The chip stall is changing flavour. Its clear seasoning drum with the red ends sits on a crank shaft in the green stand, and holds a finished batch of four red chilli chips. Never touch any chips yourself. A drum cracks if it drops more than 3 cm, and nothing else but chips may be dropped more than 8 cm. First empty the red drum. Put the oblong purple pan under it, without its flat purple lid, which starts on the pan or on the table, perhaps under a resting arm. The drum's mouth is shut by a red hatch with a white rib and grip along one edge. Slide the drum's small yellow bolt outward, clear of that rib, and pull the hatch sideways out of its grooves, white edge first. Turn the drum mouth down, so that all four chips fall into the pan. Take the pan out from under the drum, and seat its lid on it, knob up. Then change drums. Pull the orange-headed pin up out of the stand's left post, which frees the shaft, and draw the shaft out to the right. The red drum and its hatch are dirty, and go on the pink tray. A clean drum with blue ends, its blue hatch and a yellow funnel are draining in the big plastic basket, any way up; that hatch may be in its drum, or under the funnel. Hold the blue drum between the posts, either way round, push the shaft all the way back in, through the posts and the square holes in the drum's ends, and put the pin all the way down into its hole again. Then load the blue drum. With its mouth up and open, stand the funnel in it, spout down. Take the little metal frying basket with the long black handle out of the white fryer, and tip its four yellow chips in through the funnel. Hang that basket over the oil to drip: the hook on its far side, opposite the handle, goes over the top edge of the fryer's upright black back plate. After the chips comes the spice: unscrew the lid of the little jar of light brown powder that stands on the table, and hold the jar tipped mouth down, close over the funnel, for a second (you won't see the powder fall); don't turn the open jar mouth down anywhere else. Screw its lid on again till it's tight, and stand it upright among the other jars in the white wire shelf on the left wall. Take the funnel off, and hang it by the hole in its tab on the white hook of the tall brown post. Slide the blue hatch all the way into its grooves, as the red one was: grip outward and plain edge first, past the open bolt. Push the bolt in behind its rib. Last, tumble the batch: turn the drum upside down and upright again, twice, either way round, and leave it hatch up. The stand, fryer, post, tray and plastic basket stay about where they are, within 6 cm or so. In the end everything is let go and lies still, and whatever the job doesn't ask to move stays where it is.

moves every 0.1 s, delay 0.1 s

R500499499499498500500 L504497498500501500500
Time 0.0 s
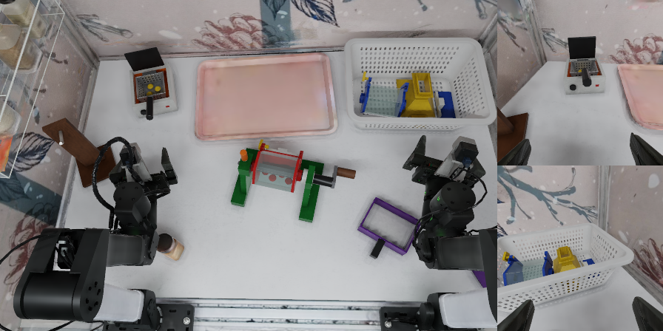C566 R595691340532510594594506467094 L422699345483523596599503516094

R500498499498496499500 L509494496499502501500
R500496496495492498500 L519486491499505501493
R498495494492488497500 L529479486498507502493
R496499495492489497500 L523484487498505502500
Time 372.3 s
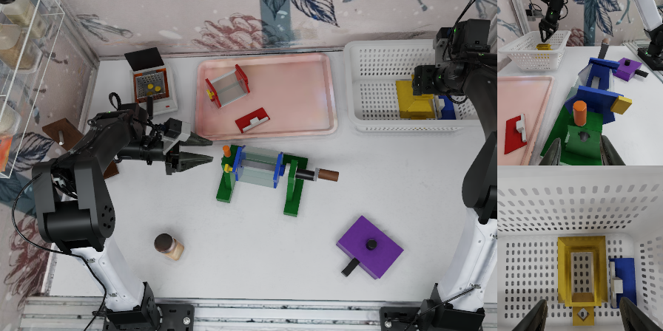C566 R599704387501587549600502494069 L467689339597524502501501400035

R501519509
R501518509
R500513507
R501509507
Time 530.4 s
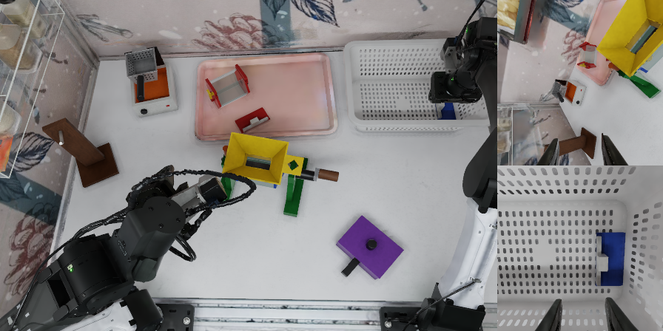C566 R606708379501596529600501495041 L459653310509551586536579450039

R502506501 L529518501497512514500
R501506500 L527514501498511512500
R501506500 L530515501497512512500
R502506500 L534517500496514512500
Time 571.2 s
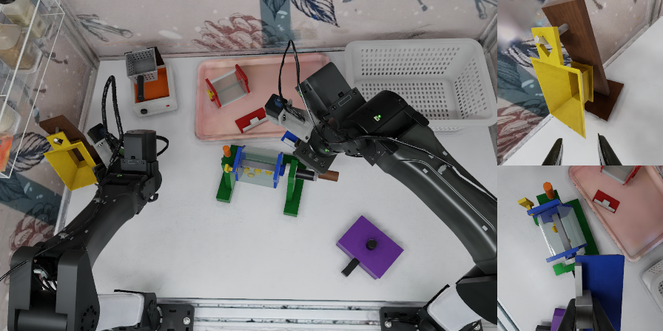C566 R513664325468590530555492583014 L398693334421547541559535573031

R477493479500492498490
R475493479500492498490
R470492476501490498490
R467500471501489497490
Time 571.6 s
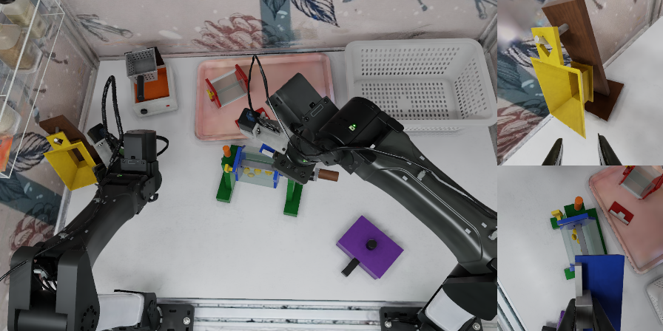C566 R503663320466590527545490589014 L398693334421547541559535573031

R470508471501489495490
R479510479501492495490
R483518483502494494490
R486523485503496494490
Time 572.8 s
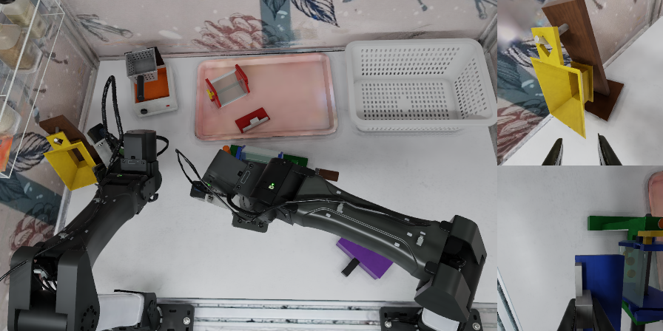C566 R486685304476594522523483596014 L398693334421547541559535573031

R498521499502501498490
R499516503
R500510506501501499490
R502508508
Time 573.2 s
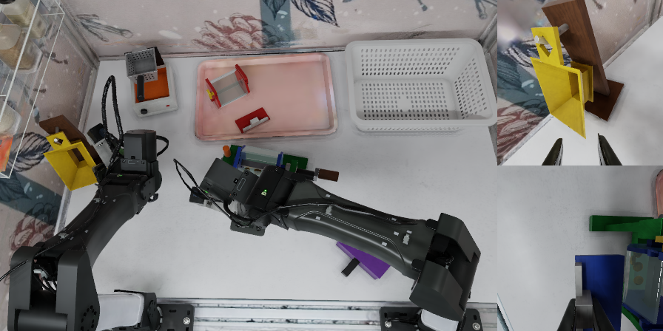C566 R484690304478595524522481596014 L398693334421547541559535573031

R503506509
R504503510
R505501511
R504500509
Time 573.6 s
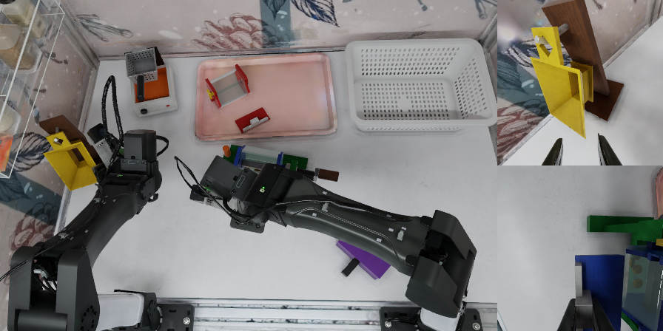C566 R485692306479595524522481596014 L398693334421547541559535573031

R503499508
R501498505
R500498503
R499497502
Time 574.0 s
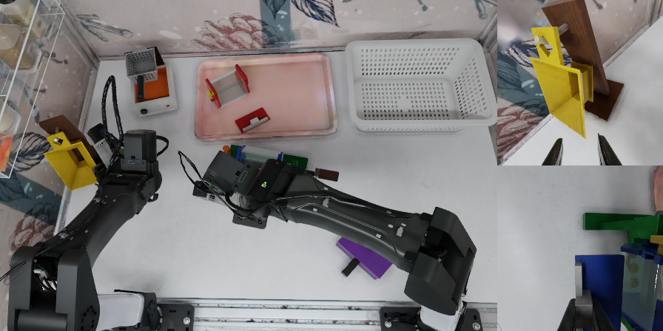C566 R486693308480595524522481596014 L398693334421547541559535573031

R499497502
R499497502
R499497502
R499497502
R499496502
R499496502
R500497501
R500497501
R500498500
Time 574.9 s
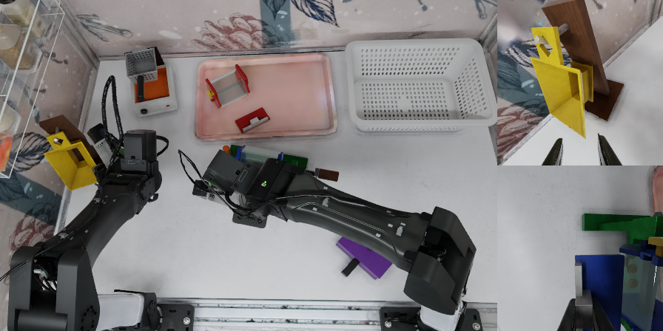C566 R486693308479595524522481596014 L398693334421547541559535573031

R500498500
R500498500
R500498500
R500498500
R500498500
R500498500
R501498500
hold
R501498501
R501498502
R502498504501500502490
R503497505502500503490
R504497506502500503490
R505497505
R505494504
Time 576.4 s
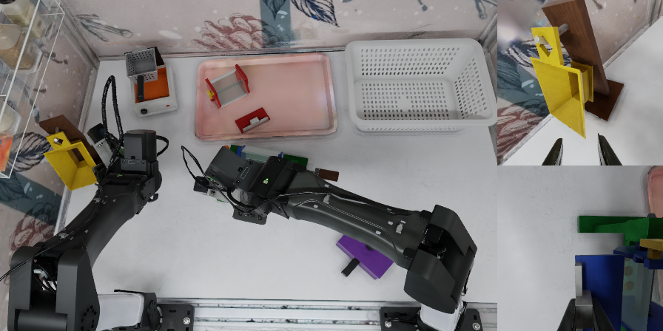C566 R486693311478594526523480595014 L398693334421547541559535573031

R505493503
R504493501
R503493500
R502493498
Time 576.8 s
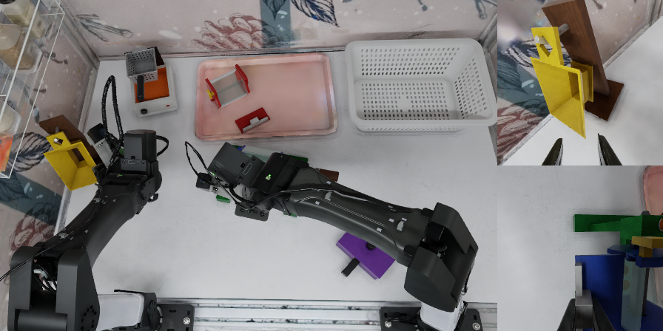C566 R487693312478594526524479595014 L398693334421547541559535573031

R502493498
R502493498
R502493498
R502493498
R502493498
R502493498
R502495498
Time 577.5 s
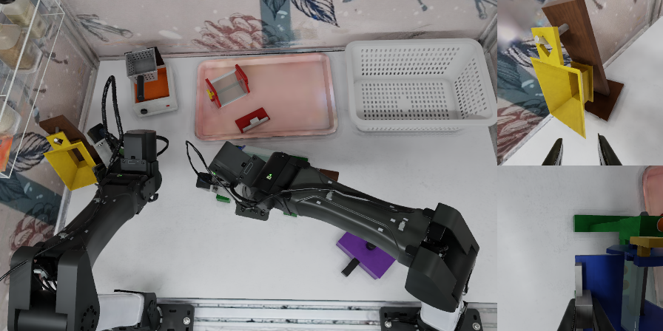C566 R487692312477594526523479595014 L398693334421547541559535573031

R502499498
R502503498
R502505499
R502505499
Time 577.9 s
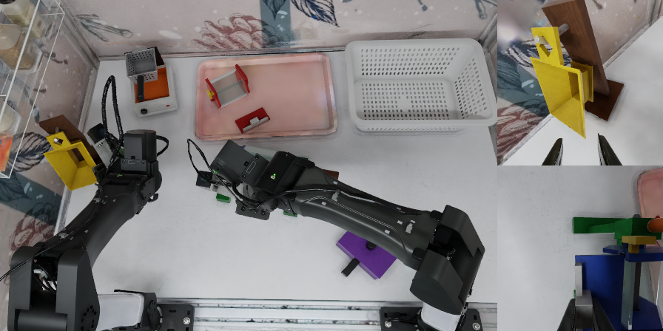C566 R487690312476593527523479595014 L398693334421547541559535573031

R501504499
R501503499
R501503499
R501504499
R501504499
R501504499
R501503499
R500503500
R500502500
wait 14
R500501501
R501501503501499501490
R501501504502499502490
R501500506503499503490
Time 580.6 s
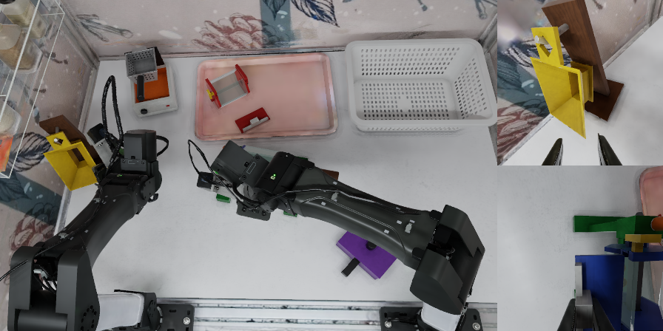C566 R487691312476593526523479595014 L398693334421547541559535573031

R501498507503499504490
R501493509504499506490
R501490510505499507490
R500487509506499507490
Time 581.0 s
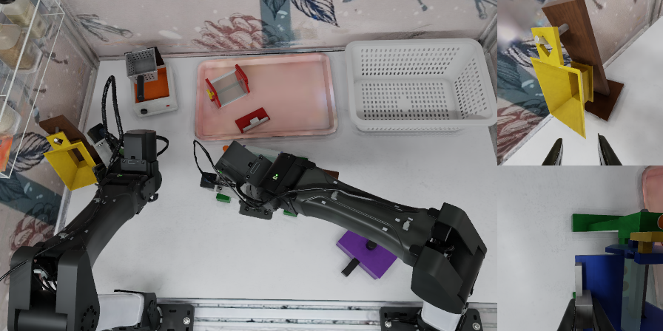C566 R488694313475593526522479595014 L398693334421547541559535573031

R499487510506500507490
R499488509505500506490
R499489508505500505490
R499489507504501504490
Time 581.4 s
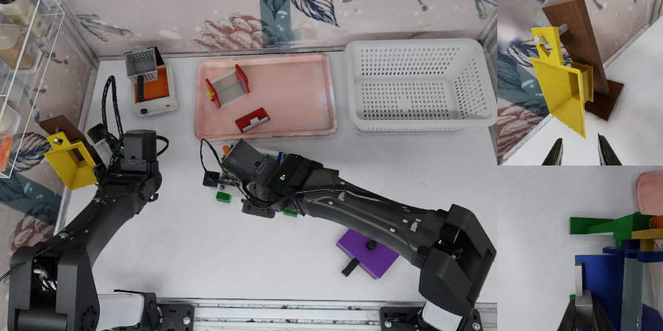C566 R488693314471592528522478595014 L398693334421547541559535573031

R499489507504501504490
R500489507504501503490
R500489507504501503490
R500489507504501503490
R500489507504501503490
R500489507504501503490
R500490506504501503490
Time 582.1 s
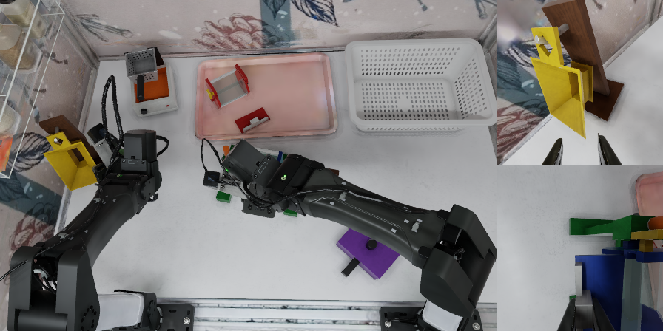C566 R488693314471591528522478595014 L398693334421547541559535573031

R500493505503501502490
R500496505
R500498503
R500498503
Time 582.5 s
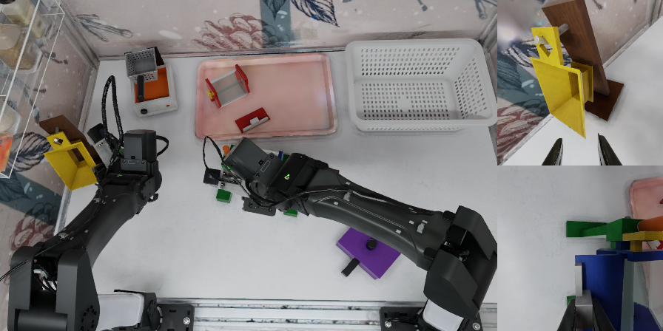C566 R488691315469590530522476595014 L398693334421547541559535573031

R500498503
R500498503
R500498503
R500498502
R500498502
R500498502
R500498502
R500498502
R500497501500501501490
R500497500499501501490
R499495496495501502490
R498493492492501503490
R497491489489501503490
R497490486487501503490
R497491484488500502490
R496493482488499501490
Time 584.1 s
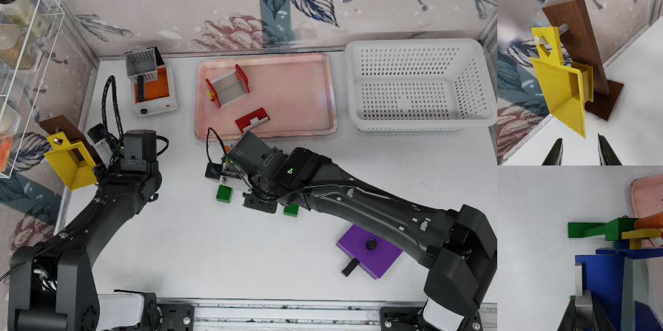C566 R488690315466591526525482595014 L398693334421547541559535573031

R495495484490499501490
R495497486492499501490
R498504486492498499490
R499506486492498498490
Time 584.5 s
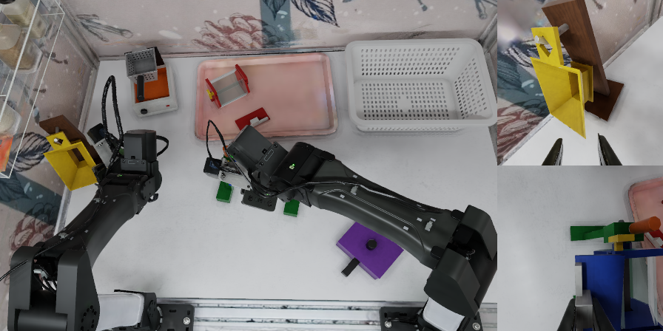C566 R487687315464590524527485595014 L398693334421547541559535573031

R500505489492498498490
R500505490492498498490
R500506493492498498490
R500508494492498498490
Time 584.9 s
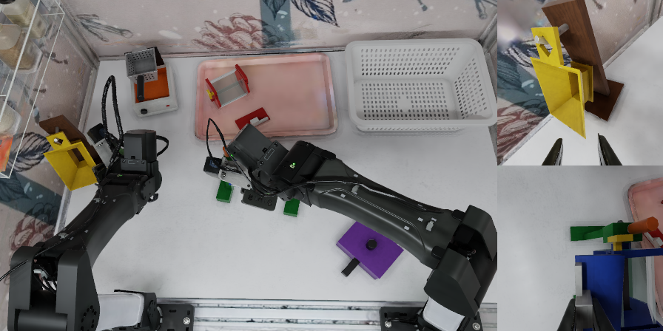C566 R487686315464590524527485595014 L398693334421547541559535573031

R500509493492497497490
R500511491492497497490
R499513489492497496490
R499515488492497496490
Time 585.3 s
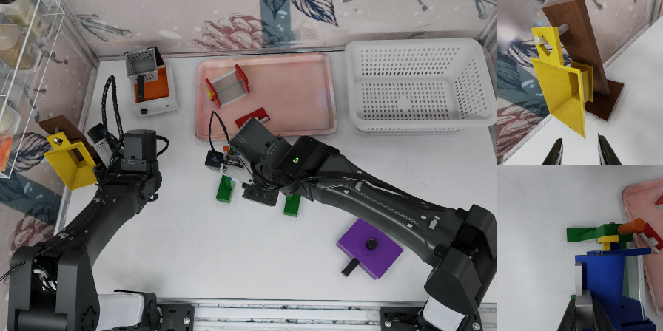C566 R488684317463590525528486595014 L398693334421547541559535573031

R499515488492497496490
R499515488492497496490
R499515488492497496490
R499515488492497496490
R499513489493497497490
R500509491495497498490
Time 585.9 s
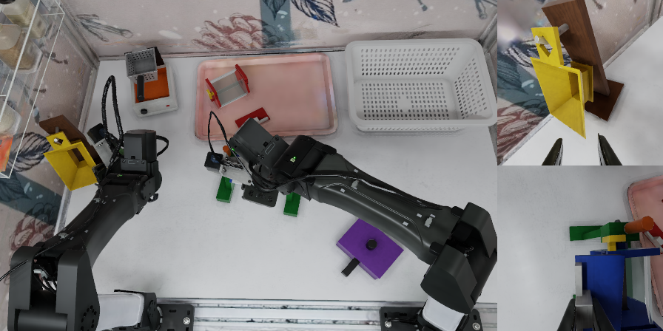C566 R488686316464591521527488596014 L398693334421547541559535573031

R500503494497498499490
R500502496
R500502496
R500503496
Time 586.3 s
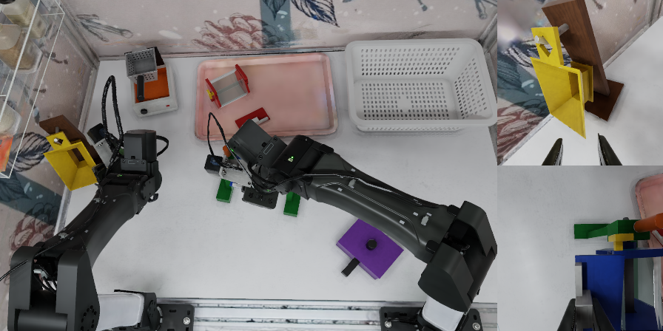C566 R488687315465592519526491596014 L398693334421547541559535573031

R500503497
R499503497
R499502497
R499503497
R500502497
R500502497
R499502497
R499503497
R499502497
R500502497
R500503497
R500502497
R500502497
R499502497
R499502497
R500502497
R500502498
R500503498
R499503497
R499502497
R499503497
R499503497
R500503497
R500503498
R500503498
R499503497
R499503497
R499502497
R500502497
R500503497
R500502497
R500502497
R500502497
R500503497
R500503497
R500502497
R500502497
R500502497
R500502497
R500502498
R501502498
R501502499
R500502498
R500502498
R500502498
R501502499
R501502499
R500502499
R500502498
R500503498500500499490
R500504498502500499490
R500505498503500499490
R500506497504500498490
R500507497505500498490
R501505498506501499490
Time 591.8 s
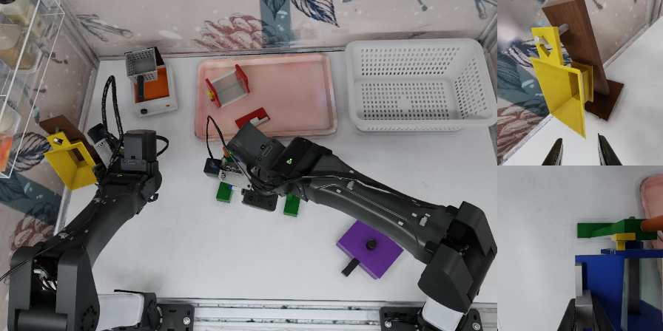C566 R487688314465592518525491596014 L398693334421547541559535573031

R500506497507501499490
R500506497507501499490
R501507497506501498490
R502506497505501499490
